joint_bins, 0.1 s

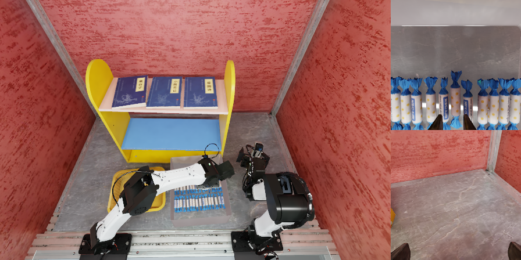R joints -1 91 15 62 11 6, 372 -344 115, 95 -21 -23, -23 -97 -5, 93. L joints -66 134 111 -60 -19 -69, 246 -110 49, 34 4 -94, 7 -100 -1, 20. Camera -118 -62 887, 63 0 -77, -1 -100 -1

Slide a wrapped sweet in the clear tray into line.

128 128 128 128 128 128 255 128 128 128 128 128 128 58
